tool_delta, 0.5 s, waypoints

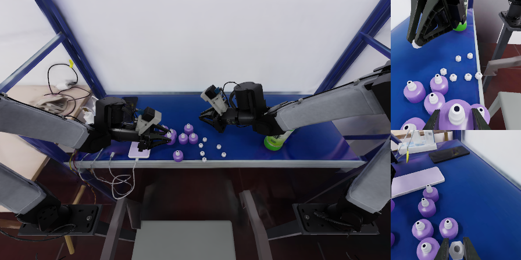R 25 446 399, -82 43 38, 43 1 90, 16. L -97 458 318, 94 34 10, 10 -1 -99, 32. Camera 550, 0 80 60, 100 1 0

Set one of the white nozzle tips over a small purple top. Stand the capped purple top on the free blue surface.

R535459481521503489494 L519473539503501499495
